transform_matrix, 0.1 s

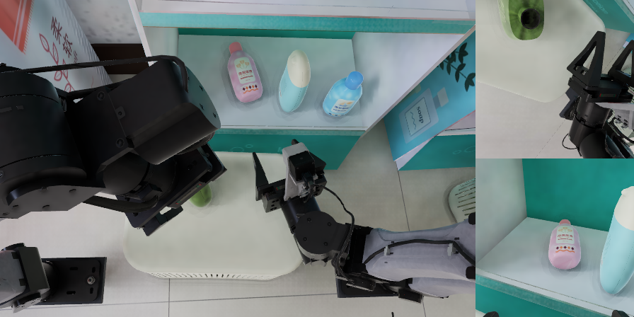R 206 -94 118, 94 29 -16, 30 -95 2, 72. L 110 37 265, 6 -39 -92, 55 -75 36, 68. Camera 5 9 703, 31 -6 -95, -2 -100 5
right matrix: 0.142 0.301 0.943 0.206 0.067 -0.953 0.295 -0.094 0.988 0.021 -0.156 0.118; gripper: 0.072
left matrix: 0.830 0.553 0.065 0.110 0.531 -0.752 -0.390 0.037 -0.167 0.358 -0.919 0.265; gripper: 0.068

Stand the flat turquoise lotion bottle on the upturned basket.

right matrix: 0.144 0.153 0.978 0.260 0.042 -0.988 0.148 -0.131 0.989 0.020 -0.149 0.106
left gripper: 0.067
